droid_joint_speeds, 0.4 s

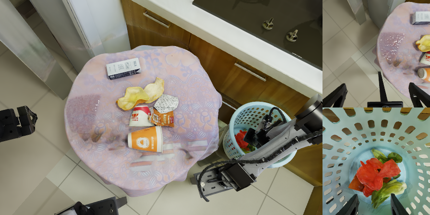R joints -66 131 27 32 -7 -21, 124 -483 -163, 23 -22 -95, -70 -72 0, 47. L joints 13 78 97 -84 6 12, 276 294 300, 45 -1 -89, -1 -100 0, 93. Camera 41 -23 806, 33 -9 -94, -26 -97 0

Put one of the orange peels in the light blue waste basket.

[0.01, -0.36, 0.01, -0.70, 0.02, -0.18, 0.49, 0.00, 0.00, 0.00, 0.00, 0.00, 0.00, 0.00]
